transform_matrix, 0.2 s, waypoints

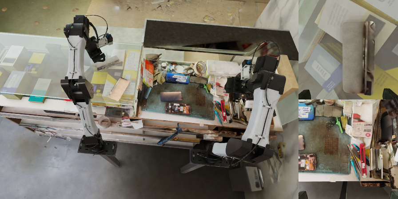R 274 -358 301, 45 0 -89, -2 -100 -1, 92. L 454 342 253, 36 -17 -92, -80 -56 -21, 83. Camera -182 26 982, 46 2 -89, 9 -100 2
right matrix: 0.894 -0.017 0.447 0.274 -0.019 -1.000 0.001 -0.358 0.447 -0.009 -0.894 0.301; gripper: 0.092
left matrix: 0.477 -0.803 0.357 0.454 -0.811 -0.559 -0.174 0.342 0.339 -0.207 -0.918 0.253; gripper: 0.083

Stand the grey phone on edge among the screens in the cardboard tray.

left matrix: 0.517 -0.823 0.234 0.450 -0.789 -0.565 -0.242 0.348 0.331 -0.060 -0.942 0.211
